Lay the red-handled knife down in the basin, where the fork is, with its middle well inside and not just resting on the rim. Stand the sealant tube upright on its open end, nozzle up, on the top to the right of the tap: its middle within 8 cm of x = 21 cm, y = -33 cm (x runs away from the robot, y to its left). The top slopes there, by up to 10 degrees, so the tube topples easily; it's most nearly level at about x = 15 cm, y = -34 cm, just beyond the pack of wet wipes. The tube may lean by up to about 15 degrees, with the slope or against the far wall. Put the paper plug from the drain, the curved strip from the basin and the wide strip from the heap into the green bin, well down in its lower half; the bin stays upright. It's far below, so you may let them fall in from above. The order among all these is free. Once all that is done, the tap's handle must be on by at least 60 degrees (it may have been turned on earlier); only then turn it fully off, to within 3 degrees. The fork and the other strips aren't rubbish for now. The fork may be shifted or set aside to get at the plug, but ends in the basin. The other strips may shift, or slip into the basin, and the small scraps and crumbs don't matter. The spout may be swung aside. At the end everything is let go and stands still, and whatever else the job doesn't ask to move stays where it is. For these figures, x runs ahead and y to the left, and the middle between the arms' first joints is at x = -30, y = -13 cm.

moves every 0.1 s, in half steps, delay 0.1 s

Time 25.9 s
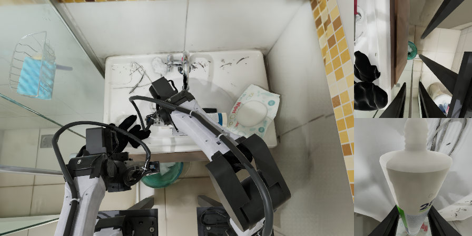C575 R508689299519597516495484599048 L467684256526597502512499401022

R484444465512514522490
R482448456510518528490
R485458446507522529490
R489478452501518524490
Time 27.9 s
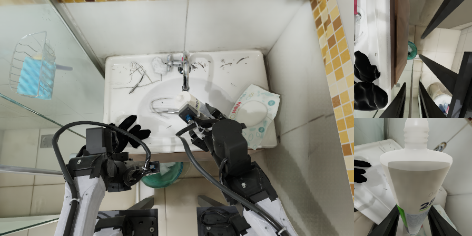C575 R515652297471553580570455555048 L467684256526597502512499401022

R522504505516516541490
R522504505516516541490
R524504505516516541490
R526504506516516541490
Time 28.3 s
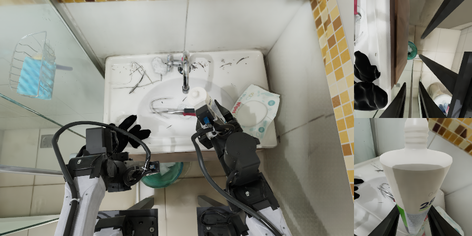C575 R520647299472531591585464538048 L467684256526597502512499401022

R525510508513514538490 L510494528501508503500
R526514511510512534490 L518488555500518504500
R524522514505510530490 L524486573498524504500
R532532526501510529490 L526488573498526506500
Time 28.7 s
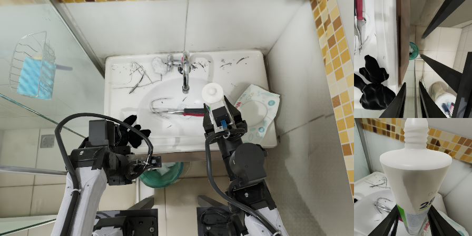C575 R524642301476514596593474527048 L468682262526597501507500400022

R539538538501510529490 L528490574500528506500
R543542544499510528490 L528490574500530506500
R540554549492504520490 L527502570497528507495
R540558555488498514490 L528512568497528507495
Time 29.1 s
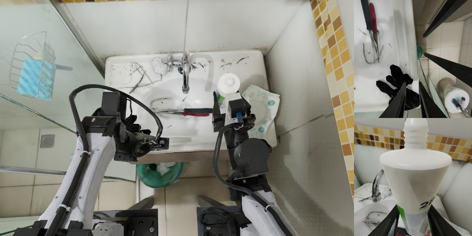C575 R533644310485505599598487516048 L473679278523597499492501400021

R538548565489496511490 L530518564497528507500
R520518551498492510490 L522516541498522506500
R517512553499490508490 L524526540498520506500
R523520559500490506490 L528538546498520506500
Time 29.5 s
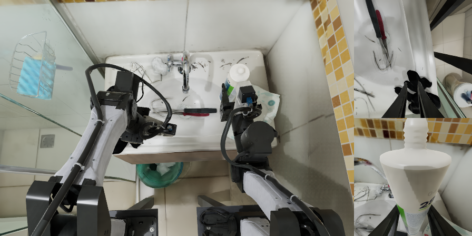C575 R539651318487510599599491514048 L477680287521598497482501402018

R533528572498494506490 L535550556498522506500
R521524548498492506490 L523540533496518505500
R513522536498492506490 L524542536498516504500
R512522535500492504490 L528548546500518504500
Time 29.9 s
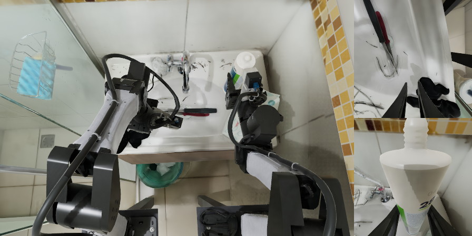C575 R544654327487512598599493514048 L481685295519598494474499404018

R515528543500492504490 L536560554500520506500
R514534534498494504490 L533566546498520506500
R508532523499494502490 L527564539498518506500
R504526517501492503490 L521558533498514504500
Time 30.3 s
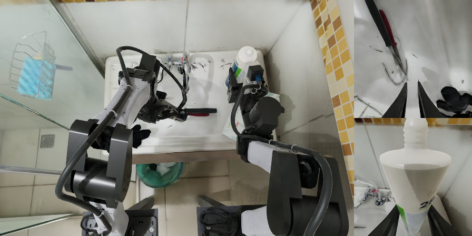C575 R546657333487512598599494514048 L485693304518598493466499406018

R504522512501494503490 L519550523498512504500
R505522509501494503490 L513546512498510504500
R502520505501494503490 L507544503498508504500
R503518503501494503490 L505542498497506503500
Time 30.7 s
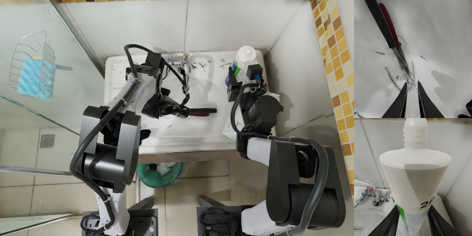C575 R546659334486512598599494515048 L487699309517598493462500407018

R501518503 L503540493497506503500
R501516503 L503538493497506503500
R502518501 L502538490497504503500
R502516501 L501540487495504502500
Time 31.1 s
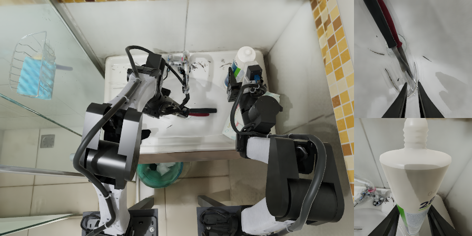C575 R546660335486511598599494515048 L487702310517598494461501408018

R502516501 L500540485494504504500
R502516501 L499536480492504503500
R502514501 L499532480492504503500
R502514501 L499528480492504503500
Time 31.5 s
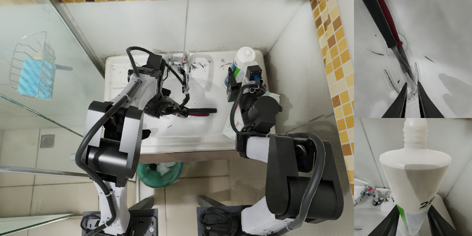C575 R546661335486511598599494515048 L487704311517598494461501408018

R502512501 L499528480494502504500
R500512500 L499526480494502504500
R500510500 L499526480492502503500
R498510499 L500524478492502503500
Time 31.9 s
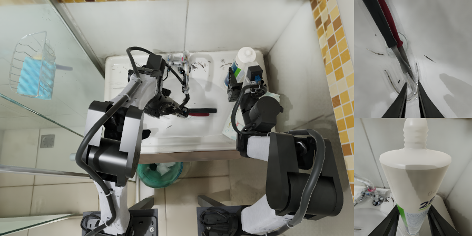C575 R547661335484510598598494517048 L487704311517598494461501408018

R499510497 L501518483495502502500
R499510497 L502508490
R499510497
R501510498
